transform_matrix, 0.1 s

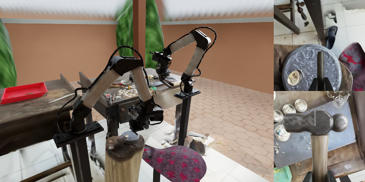R 228 -353 64, 29 -11 -95, -34 -94 1, 20. L 7 86 -116, 57 1 -82, -10 -99 -8, 9. Camera -670 569 452, 75 -56 -36, -60 -80 0
right matrix: 0.894 -0.344 0.287 0.228 -0.325 -0.939 -0.112 -0.353 0.308 0.007 -0.951 0.064; gripper: 0.020
left matrix: 0.813 -0.099 0.573 0.007 -0.129 -0.991 0.013 0.086 0.567 -0.084 -0.819 -0.116; gripper: 0.009

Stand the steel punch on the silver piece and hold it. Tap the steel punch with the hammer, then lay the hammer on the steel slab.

right matrix: 0.895 -0.343 0.286 0.229 -0.324 -0.939 -0.112 -0.355 0.307 0.007 -0.952 0.044; gripper: 0.000
left matrix: 0.814 -0.066 0.577 0.010 -0.089 -0.996 0.012 0.073 0.574 -0.061 -0.816 -0.128; gripper: 0.000
